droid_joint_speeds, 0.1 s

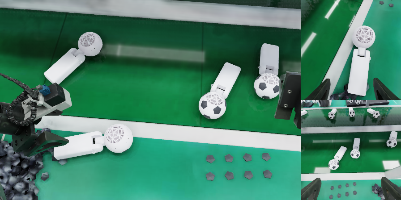R joints -19 53 64 -47 -16 -10, 278 -225 300, 83 0 -56, -1 -100 -2, 94. L joints 33 95 59 -63 43 104, 269 214 93, 28 -63 -72, -92 -39 -2, 68. Camera -20 -5 709, 52 5 -85, 10 -100 0

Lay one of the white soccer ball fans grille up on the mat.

[0.00, 0.00, 0.00, 0.00, 0.00, 0.00, 0.00, -0.07, 0.15, -0.09, 0.19, -0.04, 0.03, 0.28]
